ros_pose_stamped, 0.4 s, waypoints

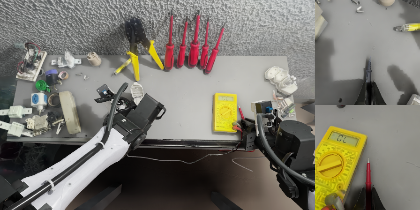R 366 -220 14, 65 21 -73, 30 -95 -1, 9. L 384 199 15, 49 48 -73, 67 -74 -4, 8. Camera 259 38 622, 23 5 -97, 7 -100 -3
right_pose: {position: {x: 0.3660, y: -0.2201, z: 0.0142}, orientation: {x: -0.920, y: -0.142, z: -0.361, w: 0.059}}
right_gripper: {position: 0.0086}
left_pose: {position: {x: 0.3835, y: 0.1992, z: 0.0153}, orientation: {x: -0.870, y: -0.330, z: -0.336, w: 0.149}}
left_gripper: {position: 0.0083}

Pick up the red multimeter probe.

right_pose: {position: {x: 0.3693, y: -0.2216, z: 0.0752}, orientation: {x: -0.916, y: -0.139, z: -0.372, w: 0.059}}
right_gripper: {position: 0.0000}
left_pose: {position: {x: 0.3831, y: 0.1933, z: 0.0383}, orientation: {x: -0.922, y: -0.270, z: -0.274, w: 0.047}}
left_gripper: {position: 0.0000}
